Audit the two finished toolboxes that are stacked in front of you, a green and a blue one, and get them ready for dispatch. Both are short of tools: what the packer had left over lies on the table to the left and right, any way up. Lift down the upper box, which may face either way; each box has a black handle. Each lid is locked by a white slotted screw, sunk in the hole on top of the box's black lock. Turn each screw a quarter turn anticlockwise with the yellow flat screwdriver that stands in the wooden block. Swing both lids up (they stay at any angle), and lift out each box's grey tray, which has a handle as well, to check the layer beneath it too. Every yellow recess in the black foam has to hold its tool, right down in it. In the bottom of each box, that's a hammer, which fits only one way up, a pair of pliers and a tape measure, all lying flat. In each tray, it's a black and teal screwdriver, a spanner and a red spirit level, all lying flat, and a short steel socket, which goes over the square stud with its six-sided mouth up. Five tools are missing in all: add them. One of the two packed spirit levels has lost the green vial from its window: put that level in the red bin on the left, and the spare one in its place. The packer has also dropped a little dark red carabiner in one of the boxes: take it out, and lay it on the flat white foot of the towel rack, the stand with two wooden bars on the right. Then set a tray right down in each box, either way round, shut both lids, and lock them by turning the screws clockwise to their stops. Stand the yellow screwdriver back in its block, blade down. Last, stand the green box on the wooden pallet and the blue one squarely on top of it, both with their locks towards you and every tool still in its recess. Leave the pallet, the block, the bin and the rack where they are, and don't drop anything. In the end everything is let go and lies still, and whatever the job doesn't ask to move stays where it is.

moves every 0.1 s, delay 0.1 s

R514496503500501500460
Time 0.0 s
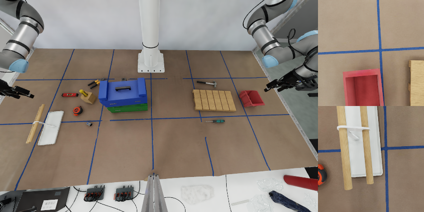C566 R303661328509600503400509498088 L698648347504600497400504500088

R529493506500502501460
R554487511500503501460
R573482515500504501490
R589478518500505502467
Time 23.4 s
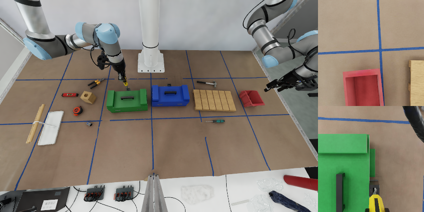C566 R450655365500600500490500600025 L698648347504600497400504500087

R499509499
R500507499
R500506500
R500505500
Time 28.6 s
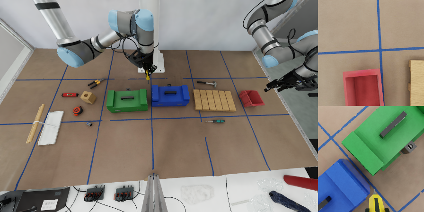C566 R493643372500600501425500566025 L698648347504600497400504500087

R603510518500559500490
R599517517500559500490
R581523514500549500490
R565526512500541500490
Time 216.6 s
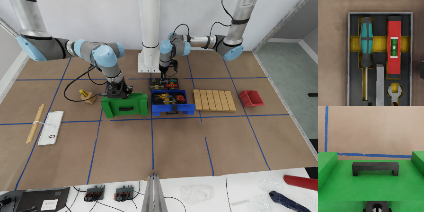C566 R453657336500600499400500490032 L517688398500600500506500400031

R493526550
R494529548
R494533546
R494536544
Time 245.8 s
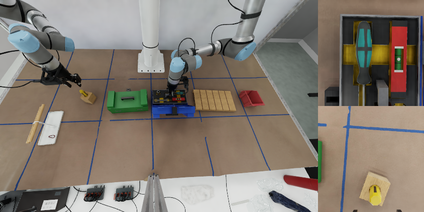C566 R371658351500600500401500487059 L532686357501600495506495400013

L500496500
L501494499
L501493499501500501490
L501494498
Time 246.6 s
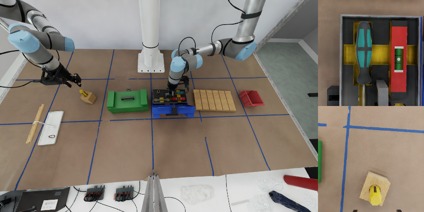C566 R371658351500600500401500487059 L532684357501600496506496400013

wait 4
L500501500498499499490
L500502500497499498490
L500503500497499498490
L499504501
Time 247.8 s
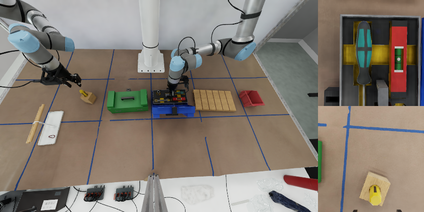C566 R371658351500600500401500487059 L533685356503600494507493400013

L499506501
L499506501
L500506501
L500505501
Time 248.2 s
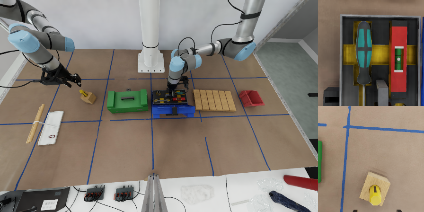C566 R371658351500600500401500487059 L532686356503600493507493400013

L500506501
L500500500
hold
hold
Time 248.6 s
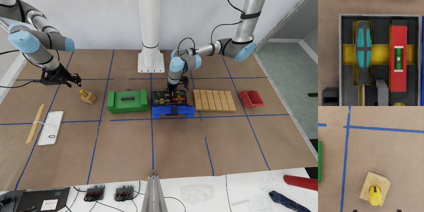C566 R371658351500600500401500487059 L532686356502600493507493401013

hold
hold
hold
hold
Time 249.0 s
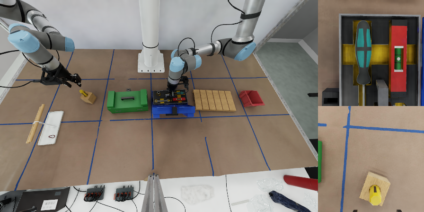C566 R371658351500600500401500487059 L533686356503600494507493400013

hold
L499498500
L499497500
L499496500
L498495499500501501490
L499496499
L499497499
hold
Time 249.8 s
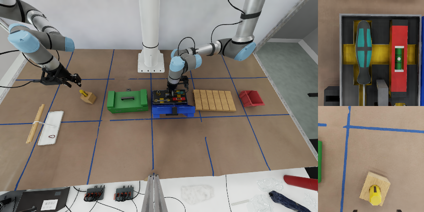C566 R371658351500600500401500487059 L532685356502600494507494400013

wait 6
L502501500
L502502500500500501490
L503502500
L502503500
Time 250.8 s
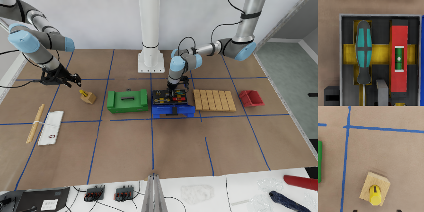C566 R371658351500600500401500487059 L532685356502600494506494400013

L501503501
L500504501
L500504501
L500505501
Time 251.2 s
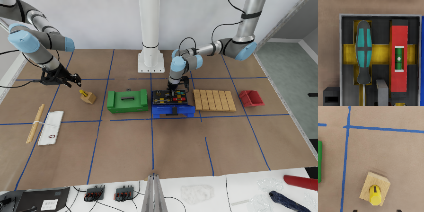C566 R371658351500600500401500487059 L533685356501600493506493400013

L500505501
L500506501
L500506501
L500506501
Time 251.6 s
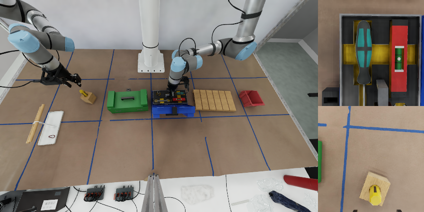C566 R371658351500600500401500487059 L533686356500600493506493400013

L500505501
L500506501
L500506502
L500506501
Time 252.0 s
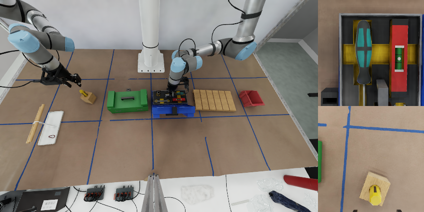C566 R371658351500600500401500487059 L532686356500600493506493400013

L501506502
L501506502
L500500500
L500500500
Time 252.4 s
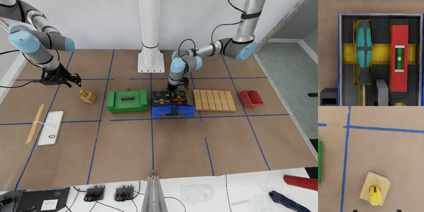C566 R371658351500600500401500487059 L532687356500600493506493400013

hold
hold
hold
hold
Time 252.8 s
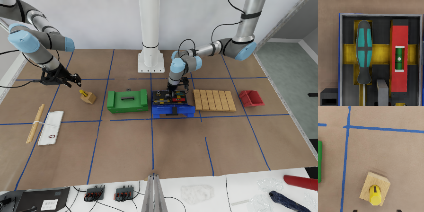C566 R371658351500600500401500487059 L532687356501600494506494400013

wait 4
L500499500
L500497500
L501494501
L502491502501500501490
L502491502
L502493502
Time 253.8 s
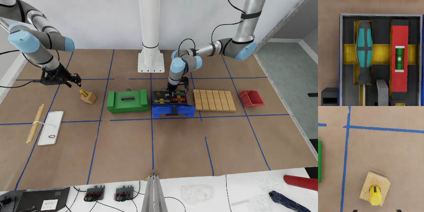C566 R371658351500600500401500487059 L532686356501600494506494400013

L502496501
L501498501
hold
hold
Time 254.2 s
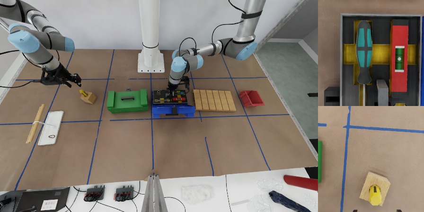C566 R371658351500600500401500487059 L533685356500600495506495400013

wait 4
L499502499
L499503500
L499504500
L499504500
L499504500
L499504500
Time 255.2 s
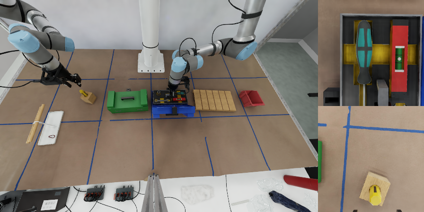C566 R371658351500600500401500487059 L533685356500600495506495400013

L499504500
L499504501
L499505501
L500504501
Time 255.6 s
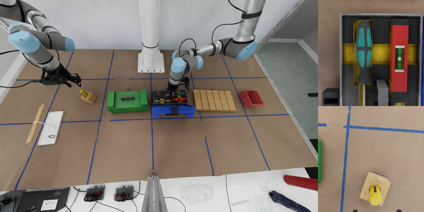C566 R371658351500600500401500487059 L533686356500600495506495400013

L500505501
L500505501
L500505501
L500505501
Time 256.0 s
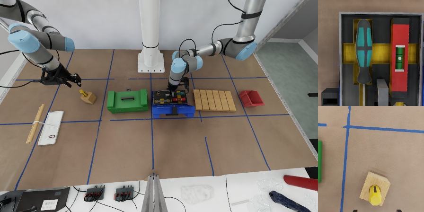C566 R371658351500600500401500487059 L533687356500600494506494400013

L500500500
hold
hold
L501498501
hold
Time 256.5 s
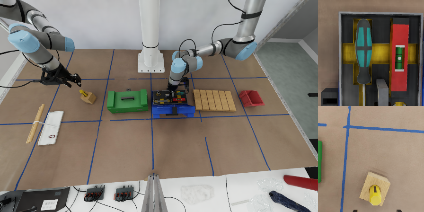C566 R371658351500600500401500487059 L533687356500600494506494400013

L501497500
L500495500
L500493499
L501490499
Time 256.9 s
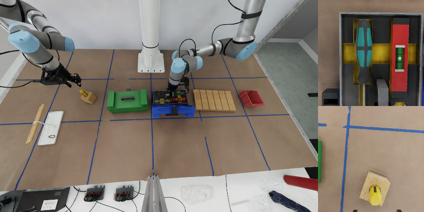C566 R371658351500600500401500487059 L533686356500600495506495400013

L501491499
L500493499
L500495499
L499497499
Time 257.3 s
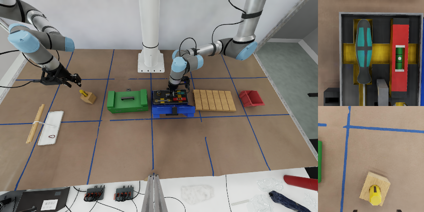C566 R371658351500600500401500487059 L533685356500600495506495400013

L499498500
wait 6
L499501499501500501490
L498502499501501502490
L497503499501501503490
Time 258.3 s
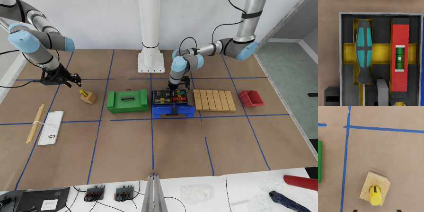C566 R371658351500600500401500487059 L533684356500600495506495400013

L497504498501501503490
L498504499
L500503499
L501503500
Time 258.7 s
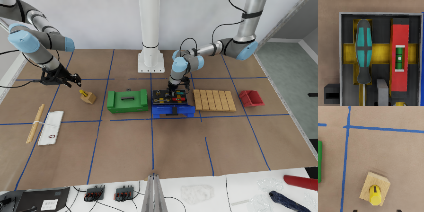C566 R371658351500600500401500487059 L532684355497600496506496400013

L501502500
L502502500
L501502500
hold
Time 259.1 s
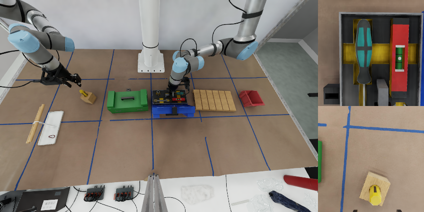C566 R371658351500600500401500487059 L532685355496600496506496400013

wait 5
L500501500
L500502501
L500503501
L499503501
L499504501
L500504500
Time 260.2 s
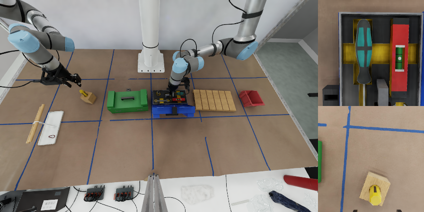C566 R371658351500600500401500487059 L532685355497600496505496400013

L500504500
L500504500
L500503501
L500504501
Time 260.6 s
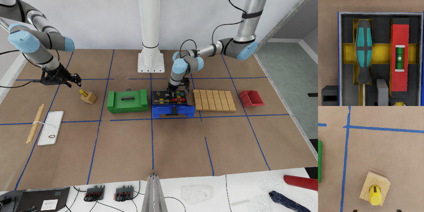C566 R371658351500600500401500487059 L532686355497600496505496400013

L500504501
L500504501
L500505500
L500504500
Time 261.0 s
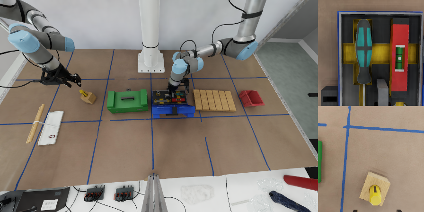C566 R371658351500600500401500487059 L532687355497600496505496400013

L500503500
hold
hold
hold
